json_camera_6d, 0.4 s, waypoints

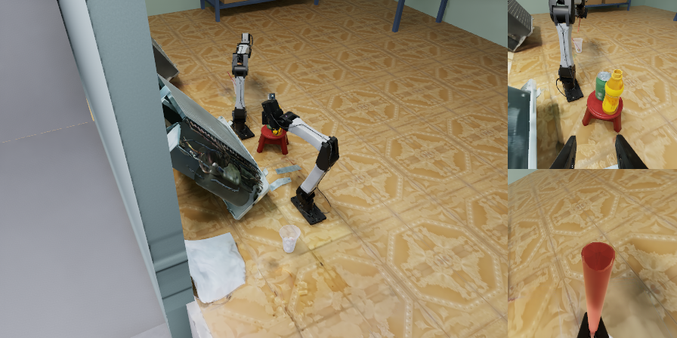R -83 -799 2803, -17 -11 98, 96 19 19, 5. L 84 -273 2009, -7 -33 94, 100 -5 6, 38. Camera 1460, 0 -77 -64
{"right": {"position": [-0.083, -0.799, 2.803], "rotation": [0.205, -0.976, -0.076, 0.964, 0.188, 0.189], "gripper": 0.005}, "left": {"position": [0.084, -0.273, 2.009], "rotation": [-0.029, -0.944, -0.328, 0.997, -0.050, 0.056], "gripper": 0.038}}

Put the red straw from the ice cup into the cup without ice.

{"right": {"position": [-0.081, -0.775, 2.814], "rotation": [0.192, -0.981, -0.009, 0.969, 0.188, 0.158], "gripper": 0.000}, "left": {"position": [0.084, -0.273, 2.009], "rotation": [-0.028, -0.944, -0.329, 0.997, -0.049, 0.056], "gripper": 0.038}}
